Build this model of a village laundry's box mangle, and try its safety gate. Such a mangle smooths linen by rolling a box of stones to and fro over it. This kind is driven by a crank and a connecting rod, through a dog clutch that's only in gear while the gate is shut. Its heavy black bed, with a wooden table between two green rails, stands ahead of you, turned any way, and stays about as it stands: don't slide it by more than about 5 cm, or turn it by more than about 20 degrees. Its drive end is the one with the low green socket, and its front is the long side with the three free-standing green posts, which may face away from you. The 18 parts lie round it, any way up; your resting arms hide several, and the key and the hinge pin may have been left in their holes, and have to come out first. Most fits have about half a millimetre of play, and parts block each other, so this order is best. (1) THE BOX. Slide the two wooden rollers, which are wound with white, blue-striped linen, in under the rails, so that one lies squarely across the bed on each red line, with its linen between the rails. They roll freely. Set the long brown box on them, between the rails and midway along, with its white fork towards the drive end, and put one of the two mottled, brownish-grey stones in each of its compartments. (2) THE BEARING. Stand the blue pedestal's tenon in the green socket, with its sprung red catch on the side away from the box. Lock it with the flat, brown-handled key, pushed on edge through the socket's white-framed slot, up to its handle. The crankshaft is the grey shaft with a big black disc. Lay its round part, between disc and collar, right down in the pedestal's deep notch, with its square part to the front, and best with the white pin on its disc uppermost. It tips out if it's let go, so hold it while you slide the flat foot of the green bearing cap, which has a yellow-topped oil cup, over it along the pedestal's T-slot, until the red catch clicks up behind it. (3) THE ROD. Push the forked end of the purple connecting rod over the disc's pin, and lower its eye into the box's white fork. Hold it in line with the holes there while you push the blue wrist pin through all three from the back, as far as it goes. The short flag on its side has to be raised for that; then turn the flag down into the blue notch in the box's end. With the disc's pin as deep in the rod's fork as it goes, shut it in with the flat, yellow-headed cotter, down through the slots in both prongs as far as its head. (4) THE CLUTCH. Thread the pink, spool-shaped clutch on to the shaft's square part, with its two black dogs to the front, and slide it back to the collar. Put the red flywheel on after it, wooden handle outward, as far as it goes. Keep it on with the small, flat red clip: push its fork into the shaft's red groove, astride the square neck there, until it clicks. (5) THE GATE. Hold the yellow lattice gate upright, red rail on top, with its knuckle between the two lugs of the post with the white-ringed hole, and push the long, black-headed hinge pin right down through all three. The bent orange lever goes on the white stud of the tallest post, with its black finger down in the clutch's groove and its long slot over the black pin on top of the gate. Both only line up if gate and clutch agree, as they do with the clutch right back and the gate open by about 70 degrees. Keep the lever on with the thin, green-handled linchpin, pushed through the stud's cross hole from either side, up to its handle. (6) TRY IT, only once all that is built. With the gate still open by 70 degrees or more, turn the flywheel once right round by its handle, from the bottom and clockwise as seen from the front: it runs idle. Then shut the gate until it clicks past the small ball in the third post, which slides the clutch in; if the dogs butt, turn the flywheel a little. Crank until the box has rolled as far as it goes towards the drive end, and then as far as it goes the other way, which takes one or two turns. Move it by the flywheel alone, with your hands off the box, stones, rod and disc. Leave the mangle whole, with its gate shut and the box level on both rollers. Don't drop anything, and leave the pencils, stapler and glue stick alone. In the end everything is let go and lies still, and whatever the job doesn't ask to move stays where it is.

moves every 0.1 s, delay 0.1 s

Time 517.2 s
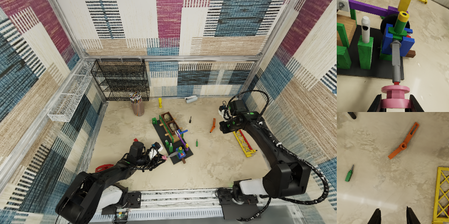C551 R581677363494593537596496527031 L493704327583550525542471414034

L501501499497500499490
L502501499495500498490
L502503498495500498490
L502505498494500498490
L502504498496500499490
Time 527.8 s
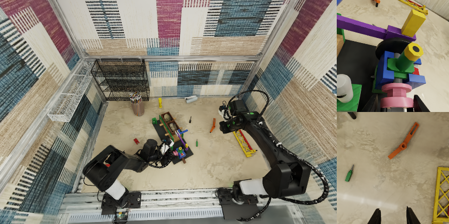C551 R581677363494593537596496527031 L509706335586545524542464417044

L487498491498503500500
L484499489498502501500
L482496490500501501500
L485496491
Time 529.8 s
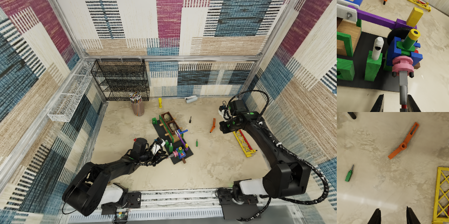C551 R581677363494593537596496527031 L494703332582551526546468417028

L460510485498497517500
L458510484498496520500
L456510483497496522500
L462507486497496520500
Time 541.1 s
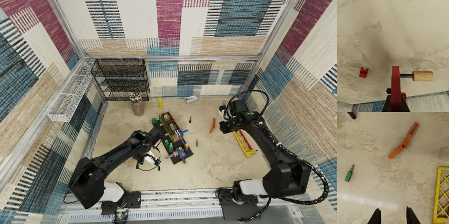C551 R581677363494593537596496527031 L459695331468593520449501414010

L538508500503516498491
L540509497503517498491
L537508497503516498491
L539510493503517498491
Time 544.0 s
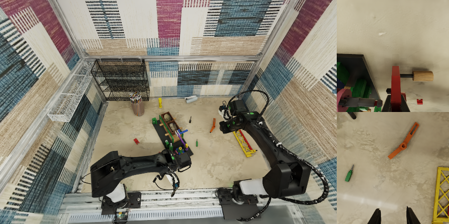C551 R581677363494593537596496527031 L494704320486593535412505453010

hold
L499499501
L500498502
L502497503
L504496504
L503496503
L500497502
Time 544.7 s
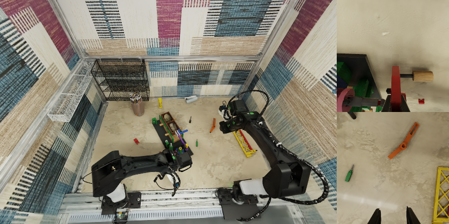C551 R581677363494593537596496527031 L495703321487592536411505454010

L498498501
L497498501
L497498500
L498498500
L498498500
hold
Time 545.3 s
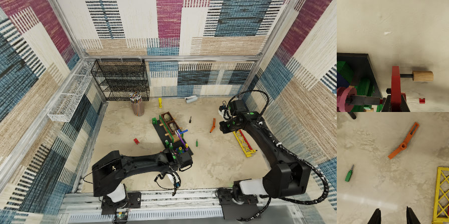C551 R581677363494593537596496527031 L495703321487592536411505454010

hold
hold
hold
hold
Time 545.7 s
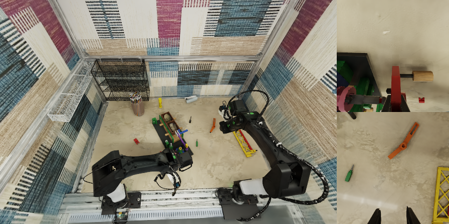C551 R581677363494593537596496527031 L495703320486593535411504454010

hold
L502500502
L504500503
L506500503
L506500503
L504501502
hold
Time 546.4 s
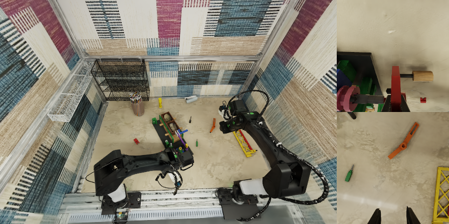C551 R581677363494593537596496527031 L497702321486592535412504454010

hold
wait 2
L502500501500499502491
L505500503
L506500503500499503491
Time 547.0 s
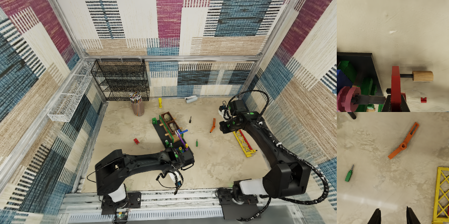C551 R581677363494593537596496527031 L497703322484592535411503454010

L504500502
hold
L498500499
L498499499
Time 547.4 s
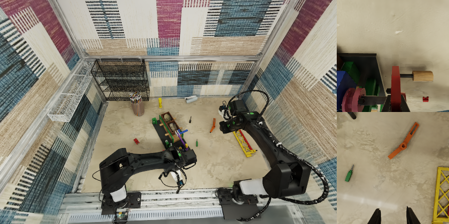C551 R581677363494593537596496527031 L499703323483592535411502454010

L498500499
hold
hold
hold
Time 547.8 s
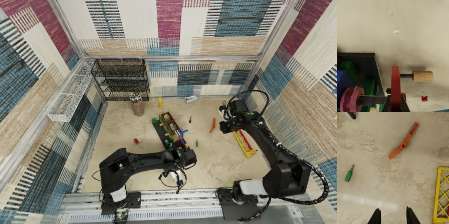C551 R581677363494593537596496527031 L498703323483592535412501453010

L502500501
L505500503
L508500504
L511500505
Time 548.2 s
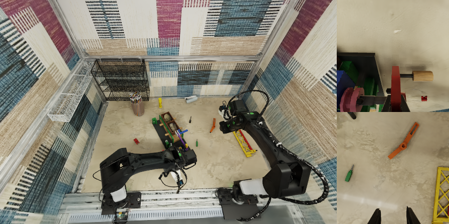C551 R581677363494593537596496527031 L499703323482592535412501453010

L512500505
L512499505
L509500504
L511500505
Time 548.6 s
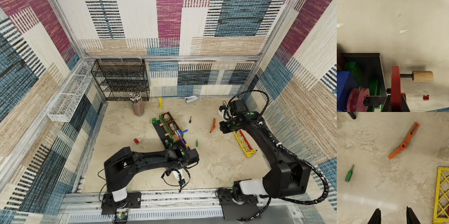C551 R581677363494593537596496527031 L501703324480592534412499453010

L514500506501500497491
L515500506501500496491
L515501506501500495491
L513501506502500495491
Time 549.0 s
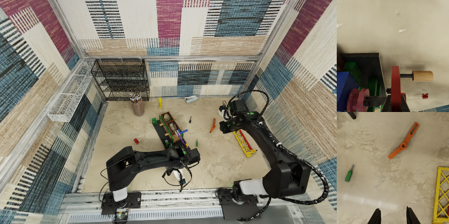C551 R581677363494593537596496527031 L501702324478592533412496453010

L514501506502500495491
L514501506502500494491
L514501506502500494491
L513501505502501495491
L513501505502501495491
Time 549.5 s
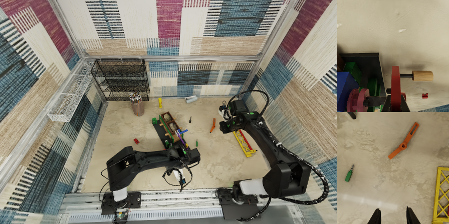C551 R581677363494593537596496527031 L501702324478592533412496452010

L513501505502501495491
L512501505502500495491
L512501505502500495491
L512501505502501495491
L512501505502501495491
L512501505502501495491
L512501505502501495491
L512501505502501495491
L505501501501501496491
L498500497500502497491
L500500498497503497491
L502499500495503497491
L502498502497503495491
L501497504501502493491
L504499504505498496491
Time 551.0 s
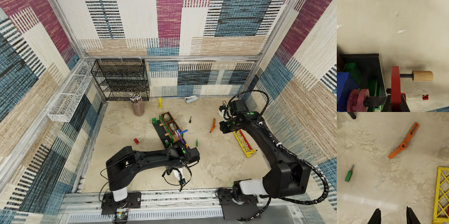C551 R581677363494593537596496527031 L501702324480593531412496453010

L507500504509494500491
L508501501507498499491
L507502500505503497491
L507499502497505497491
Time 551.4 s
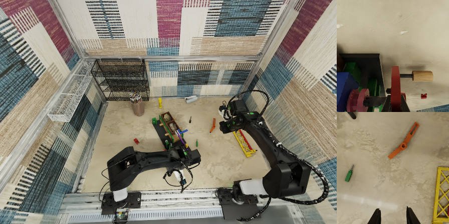C551 R581677363494593537596496527031 L501703323478591535413497451010

L508498503491506498491
L508496506494504495491
L509497509500503493491
L511500508507499495491
